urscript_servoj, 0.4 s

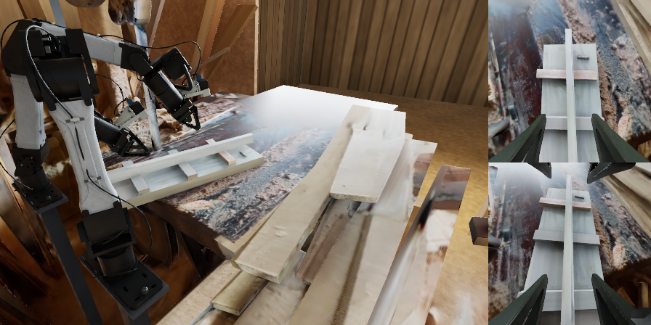R joints 68 103 71 -57 49 83, 237 22 122, 71 -27 -65, -29 -95 8, 65. L joints -36 105 89 -42 -9 -14, 395 -23 167, 52 -17 -83, -33 -94 -1, 66. Camera -148 -677 485, 68 56 -48, 63 -77 0
servoj([1.1955, 1.7932, 1.2363, -0.9942, 0.8629, 1.4427]) # right
rq_move(76) # right
servoj([-0.6239, 1.8333, 1.5506, -0.7270, -0.1657, -0.2423]) # left
rq_move(74) # left

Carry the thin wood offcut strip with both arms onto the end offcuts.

servoj([1.2017, 1.7608, 1.2470, -0.9974, 0.8366, 1.4777]) # right
rq_move(72) # right
servoj([-0.6293, 1.8545, 1.5386, -0.7217, -0.1693, -0.2783]) # left
rq_move(71) # left
